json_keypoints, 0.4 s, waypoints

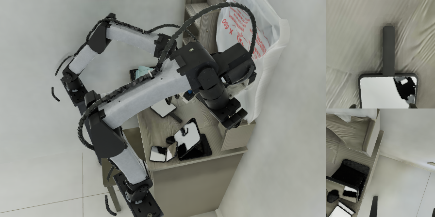R 278 -358 312, 47 -1 -88, -1 -100 1, 93. L 312 -61 85, 2 -15 -99, -98 -19 1, 46. Camera -105 -642 832, 36 56 -75, 84 -54 0
{"right": {"points": [220.6, -356.9, 417.9, 278.3, -301.9, 311.8, 276.7, -415.0, 312.7]}, "left": {"points": [309.6, -42.9, 203.2, 280.1, -67.3, 84.8, 344.4, -54.9, 84.4]}}

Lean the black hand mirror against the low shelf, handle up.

{"left": {"points": [302.1, -56.0, 149.5, 273.6, -80.7, 31.1, 337.2, -68.4, 30.9]}}
